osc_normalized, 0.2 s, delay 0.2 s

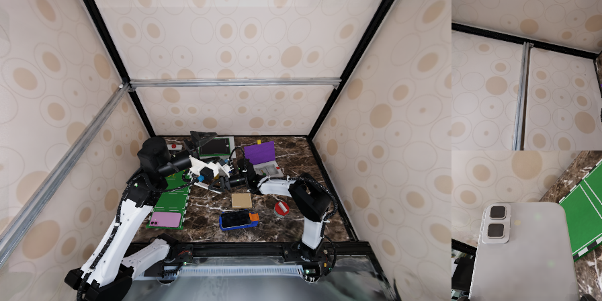R 255 121 167, -14 97 -19, 58 -8 -81, 71. L 232 93 472, 50 -87 -4, -21 -7 -98, 94. Camera -130 60 887, 64 -1 -76, -1 -100 0

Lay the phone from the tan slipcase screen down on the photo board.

[-0.001, 0.125, -0.066, -0.046, -0.150, 0.027, -0.27, -0.026, -0.044, 0.139, -0.050, 0.121, 0.054, -1.00]
